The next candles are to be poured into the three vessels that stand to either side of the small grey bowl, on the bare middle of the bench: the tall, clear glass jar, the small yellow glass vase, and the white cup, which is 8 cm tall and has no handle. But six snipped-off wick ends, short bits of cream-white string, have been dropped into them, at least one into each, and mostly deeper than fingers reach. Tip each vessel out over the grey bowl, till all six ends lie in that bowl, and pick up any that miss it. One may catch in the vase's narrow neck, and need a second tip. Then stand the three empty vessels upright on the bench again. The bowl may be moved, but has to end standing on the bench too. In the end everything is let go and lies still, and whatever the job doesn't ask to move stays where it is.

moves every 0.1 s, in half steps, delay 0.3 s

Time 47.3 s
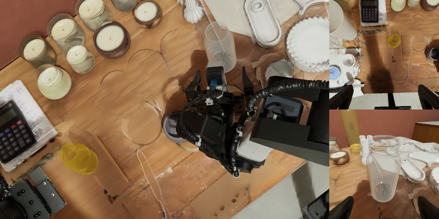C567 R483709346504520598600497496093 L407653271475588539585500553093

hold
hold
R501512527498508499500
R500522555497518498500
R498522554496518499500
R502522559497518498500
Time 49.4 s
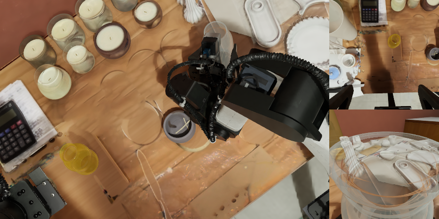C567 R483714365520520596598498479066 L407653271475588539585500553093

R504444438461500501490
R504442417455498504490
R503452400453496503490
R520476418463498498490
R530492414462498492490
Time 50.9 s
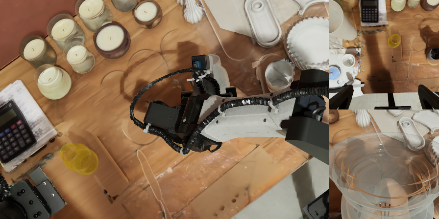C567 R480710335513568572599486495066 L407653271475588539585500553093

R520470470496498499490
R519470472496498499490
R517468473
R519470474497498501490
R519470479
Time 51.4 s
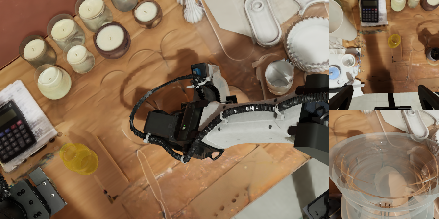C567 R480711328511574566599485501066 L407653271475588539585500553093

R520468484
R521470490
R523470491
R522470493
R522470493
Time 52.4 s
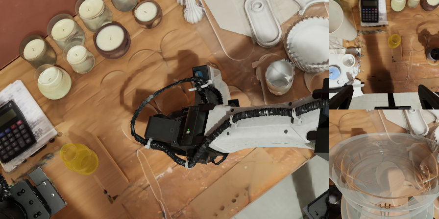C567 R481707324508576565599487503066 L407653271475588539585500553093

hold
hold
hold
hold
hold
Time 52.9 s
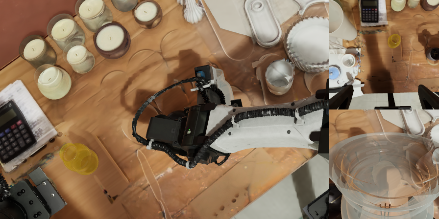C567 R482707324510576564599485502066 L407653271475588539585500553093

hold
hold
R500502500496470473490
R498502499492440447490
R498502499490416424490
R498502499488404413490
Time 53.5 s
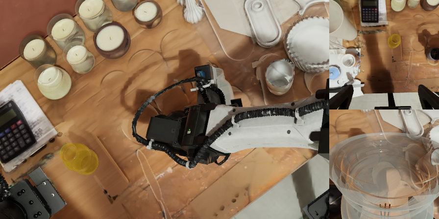C567 R483706324510575565599484503066 L407653271475588539585500553093

R498502499486396407490
R498504499486392405490
R498504499485392402490
R498504499485392402490
R498504499485390402490
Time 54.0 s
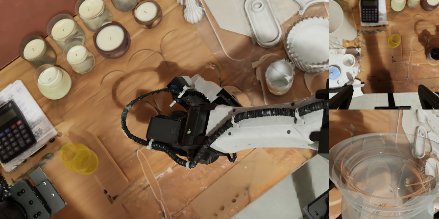C567 R483706324510575565570448549066 L407653271475588539585500553093

R498504499484390401490
R487510523484412415490
R479518546487436429490
R470510550488450442490
R468500546488458452490
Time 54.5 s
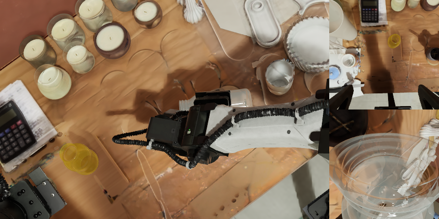C567 R483706324510575566491435575066 L407653271475588539585500553093

R472490525504466469490
R481488511518476480490
R488494504528484487490
R487498501535488494490
R490500501537490498490
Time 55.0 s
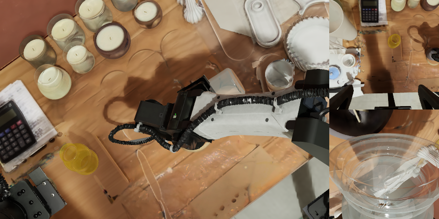C567 R479706332515573567451447569066 L407653271475588539585500553093

R490496505539492502490
R487490506542492506490
R484486506543490507490
R483484503543490507490
R483482503543490507490
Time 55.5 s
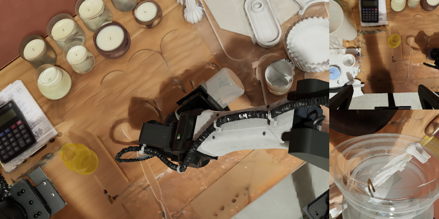C567 R479705331513557581441438552066 L407653271475588539585500553093

R482478502544492510490
R483478501544492510490
R482478502533494505490
R481480504524494499490
R477480506515496495490
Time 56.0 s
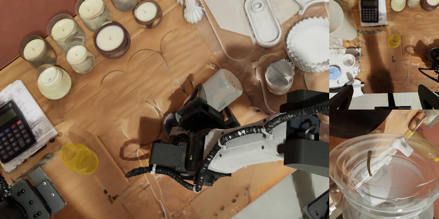C567 R478703330506536593437429531066 L407653271475588539585500553093

R481486504509496489490
R479490503505494482490
R475488502503494478490
R463484502502492471490
R455480504502490463490
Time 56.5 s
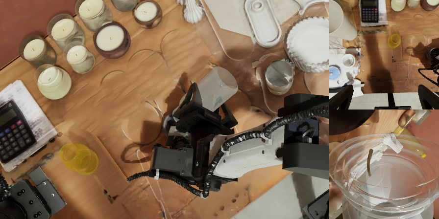C567 R476700331503525597432429521066 L407653271475588539585500553093

R453484503502488453490
R457490500501486448490
R455492499501486443490
R456494498501486443490
R465498499501490458490
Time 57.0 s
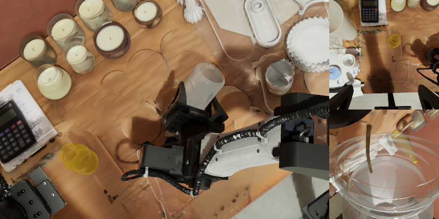C567 R470696331502524597419443516066 L407653271475588539585500553093

R471500498502490461490
R475502498501492462490
R471502498501490462490
R475502498501492472490
R475502498501492472490
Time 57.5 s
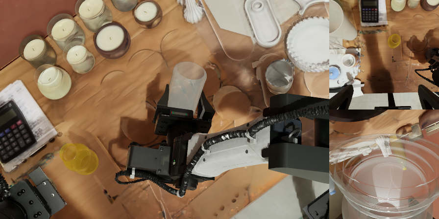C567 R465695331501524597406467509066 L407653271475588539585500553093

R472504499501492472490
R468502498502492468490
R473504497500494474490
R479504499502496482490
R487506498500498488490
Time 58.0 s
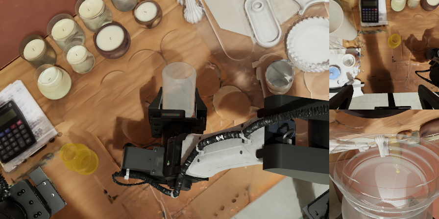C567 R462694331500524597401485504066 L407653271475588539585500553093

R490506501500498493490
R488506500
R488506500
R488506500
R493504500
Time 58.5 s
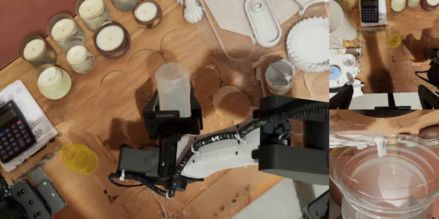C567 R460694331500524597400493502066 L407653271475588539585500553093

R496500499
hold
hold
hold
hold
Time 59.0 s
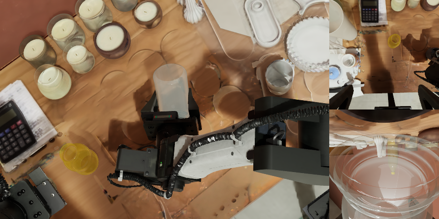C567 R459695331500524597400495501066 L407653271475588539585500553093

hold
R500488500502504516490
R500476500501508527490
R500476500501518572490
R503482499502526611490
R507492500501532637490
R510494499500536653490
R510494499500538660490
R510494499502538666490
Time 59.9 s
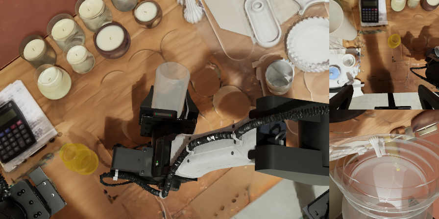C567 R458693331500524597408462509066 L407653271475588539585500553093

R510494499500540668490
R510494499501540670490
R509494501501540670490
R507494500500540672490
R523492520504536641490
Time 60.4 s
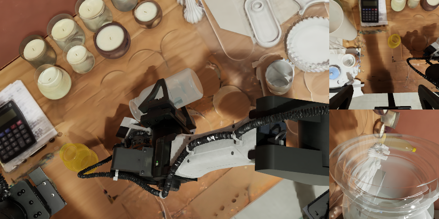C567 R458693331500524597479405523066 L407653271475588539585500553093

R537492538504534610490
R550496554505532584490
R561494568506532575490
R561492568508528572490
R554490564510526573490
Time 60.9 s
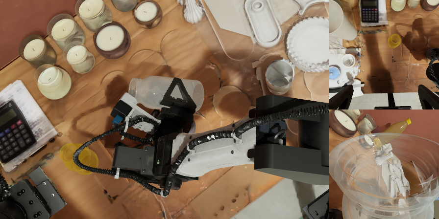C567 R459694332502524597558420518066 L407653271475588539585500553093

R548494562511524571490
R543500562511522571490
R545508563512522573490
R543516562512520573490
R541528562512518573490
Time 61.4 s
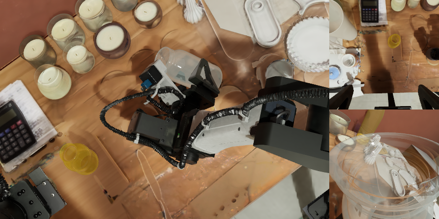C567 R470697346514522597581442502066 L407653271475588539585500553093

R534540561513516568490
R521542545508508553490
R514548533507504545490
R511544527507500540490
R511542527506500538490
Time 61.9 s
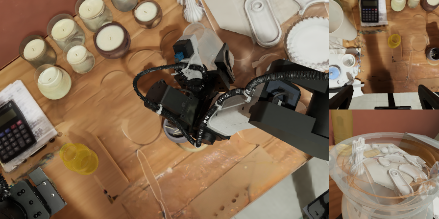C567 R480701358523519595594472483066 L407653271475588539585500553094

R514540526504500534490
R507528519503498528490
R503524514502496525490
R502526508502494523490
R503530509500494519490
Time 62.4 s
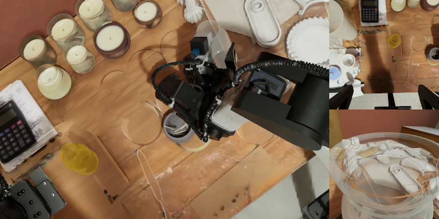C567 R483708362525518595596486477066 L407653271475588539585500553094

R506534509499494516490
R506528509499494516490
R506526506500494514490
R504526505500492514490
R502522504498492513490
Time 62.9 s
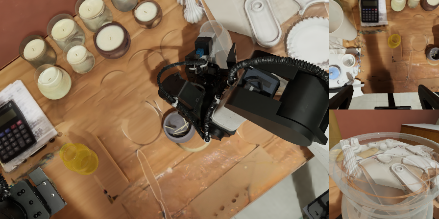C567 R483711364525518595597492476066 L407653271475588539585500553094

R505520503498492511490
R502514504498492511490
R504514505496492509490
R503514502497492508490
R505516503496494507490
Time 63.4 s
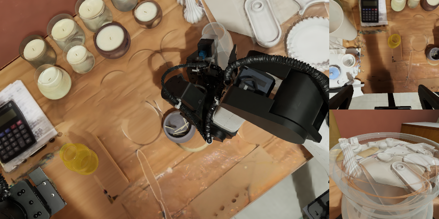C567 R484713364525517595597495476066 L407653271475588539585500553094

R502512504497494508490
R498506503498496506490
R497502501499496504490
hold
hold
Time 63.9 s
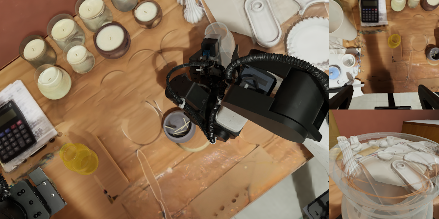C567 R484714364523519596597496478066 L407653271475588539585500553094

hold
hold
R498502499498500499529
R498502499498500499529
R498502499498500499525
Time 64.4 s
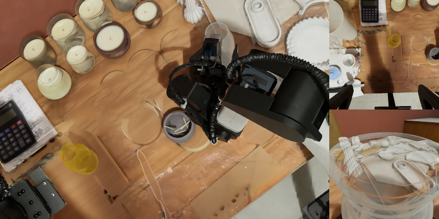C567 R484714365521519596598498479066 L407653271475588539585500553094

hold
hold
hold
R494496472497492498500
R487490446493484500500
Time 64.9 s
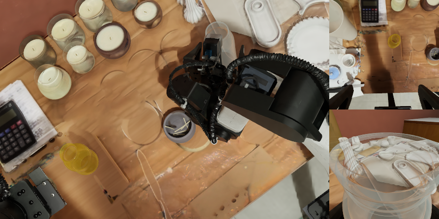C567 R484714365521519596598499479093 L407653271475588539585500553094

R491478422490478501500
R490462412491474503500
R496456414491476506500
R506456432484470502500
R511456447479464499500
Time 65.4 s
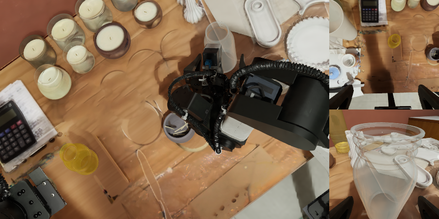C567 R483714357514523596599496486093 L407653271475588539585500553094

R517446463472460496500
R515436469469458492500
R526428474465456484500
R538428475462454478500
R546418477458456473500
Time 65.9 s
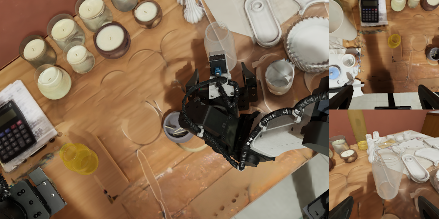C567 R483701345492532594600503507093 L407653271475588539585500553094

R544404481457458474500
R551400481455460473500
R560408477454462472500
R570418474452462471500
R574418472452464471500
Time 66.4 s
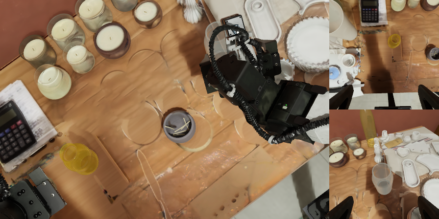C567 R492679345476550583597504526093 L407653271475588539585500553094

R575426470449462472500
R572438470448460471500
R553474466453460474500
R532498459463462480500
R514512457471466486500
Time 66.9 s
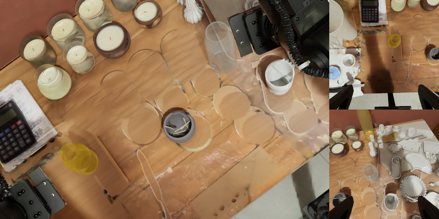C567 R506658347474569568594501535093 L407653271475588539585500553094

R507504467479472491500
R509490482487478494500
R510484488491482496500
R508484491492482497500
R503488492494486498500
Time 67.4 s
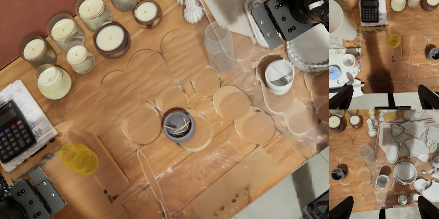C567 R515654344476586546588498548093 L407653271475588539585500553094

R497492493497488501500
R494492494499490502500
R495490497501492503500
R494490498502492504500
R494488501502494504500
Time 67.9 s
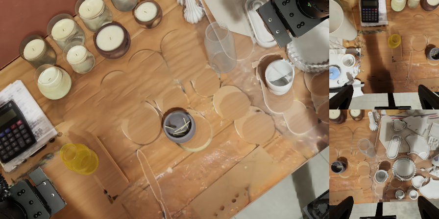C567 R517654343477589540585499552093 L407653271475588539585500553094

R494490501503494502500
R496492502
hold
hold
hold
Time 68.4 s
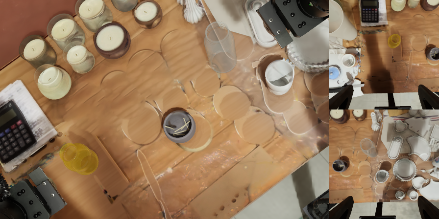C567 R517653343475588540584499555093 L407653271475588539585500553094

hold
hold
hold
hold
hold
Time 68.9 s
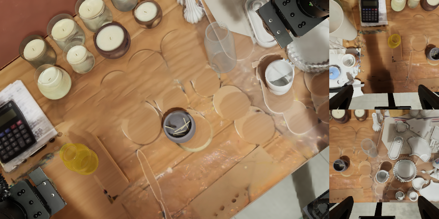C567 R517652343474588540583499556093 L407653271475588539585500553094

hold
hold
hold
hold
hold
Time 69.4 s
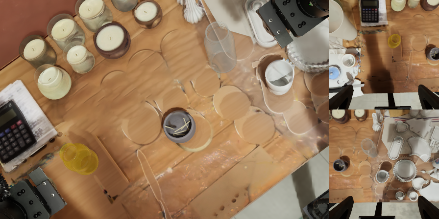C567 R517652343474588540583499556093 L407653271475588539585500553094

hold
hold
hold
hold
hold
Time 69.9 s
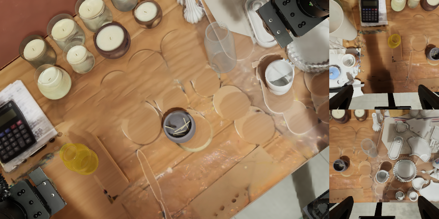C567 R517652343474588540583499556093 L407653271475588539585500553094

done
